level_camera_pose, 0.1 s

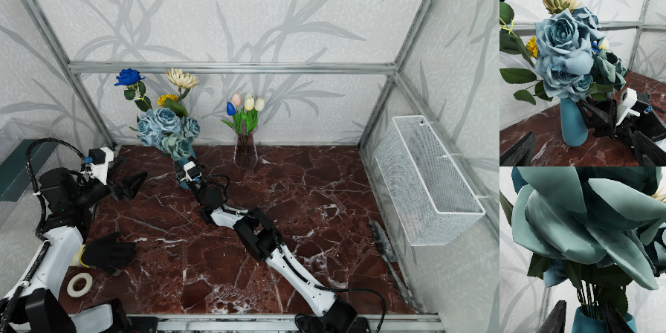R -240 664 605, -47 -67 58, 82 -9 57, 33. L -338 588 482, 61 10 79, 79 -1 -61, 95. Camera 885, 0 77 64, 100 0 0
R440666401453433558582491557033 L416647371561510579579499439095

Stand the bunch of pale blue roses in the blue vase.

R446663395449442563581490557033 L417650364545513588589498455095
